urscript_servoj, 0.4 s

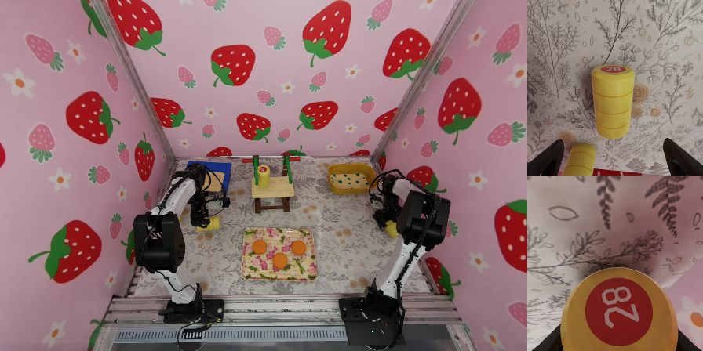R joints -21 120 85 -63 22 -35, 309 -489 31, -25 -29 -92, 30 -93 22, 75. L joints 0 102 81 -69 -1 80, 322 308 109, 1 1 -100, -98 -17 -1, 94. Camera -116 63 893, 64 0 -77, -1 -100 0
servoj([-0.3586, 2.1002, 1.4769, -1.0912, 0.3798, -0.6195]) # right
rq_move(53) # right
servoj([0.0052, 1.7748, 1.4056, -1.2000, -0.0138, 1.3963]) # left
rq_move(1) # left

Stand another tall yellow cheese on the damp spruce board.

servoj([-0.3588, 2.1002, 1.4769, -1.0905, 0.3820, -0.6196]) # right
rq_move(129) # right
servoj([0.0060, 1.8189, 1.2853, -1.0403, -0.0137, 1.3921]) # left
rq_move(0) # left
